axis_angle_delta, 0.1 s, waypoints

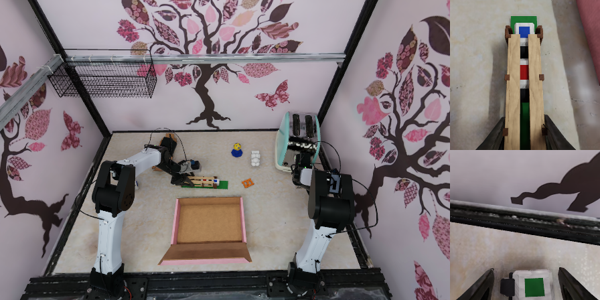R 348 -494 35, 12 -73 -67, -99 -17 0, 70. L 415 75 28, -4 -64 -77, -100 7 0, 39. Camera -143 -54 879, 65 -2 -76, -3 -100 0

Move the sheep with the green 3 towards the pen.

right position: -0.1 0.0 0.2; gripper: 7.0
left position: 0.0 0.0 0.0; rotation: -0.59 0.62 -0.52 0.2; gripper: 2.0
